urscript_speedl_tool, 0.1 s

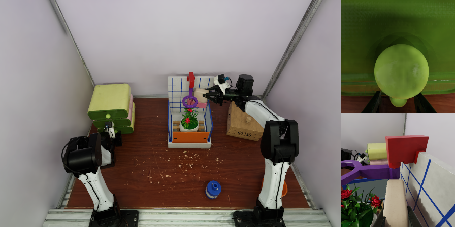R 168 623 638, -96 14 26, 25 -4 97, 22. L -327 840 544, -7 42 90, 100 0 8, 45. Camera 883, -1 78 63, 100 1 0

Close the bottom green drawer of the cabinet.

speedl(in_tool([0.000, 0.000, 0.000, 0.00, 0.00, 0.00]), a=5) # right
rq_move(194) # right
speedl(in_tool([0.000, 0.000, 0.000, 0.00, 0.00, 0.00]), a=5) # left
rq_move(127) # left
